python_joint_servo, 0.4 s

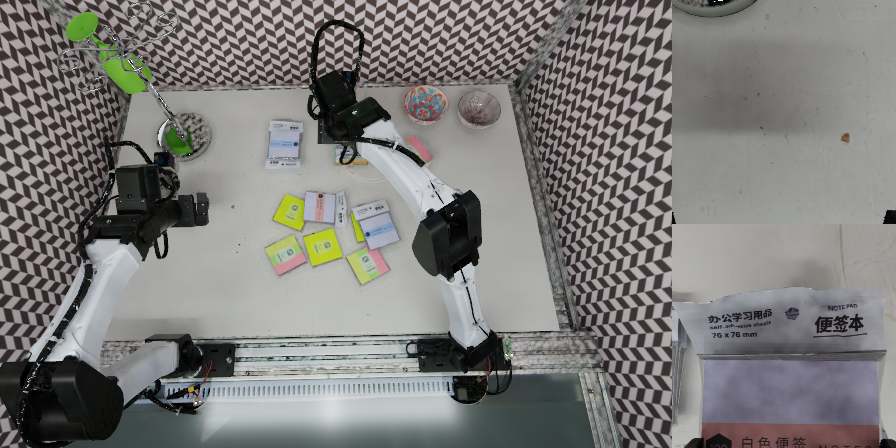R joints 32 131 126 -56 18 30, 500 -55 150, 55 -1 -84, -6 -100 -2, 76. L joints 0 72 51 -34 -1 0, 327 305 137, 56 0 -83, 0 -100 0, 94. Camera 3 -25 891, 34 0 -94, -2 -100 0
right.servo_j([0.551, 2.280, 2.196, -0.970, 0.306, 0.531])
right.gripper.move(0.076)
left.servo_j([-0.007, 1.257, 0.897, -0.599, -0.011, 0.004])
left.gripper.move(0.094)

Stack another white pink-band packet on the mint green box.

right.servo_j([0.477, 2.361, 2.184, -0.887, 0.267, 0.444])
right.gripper.move(0.065)
left.gripper.move(0.095)
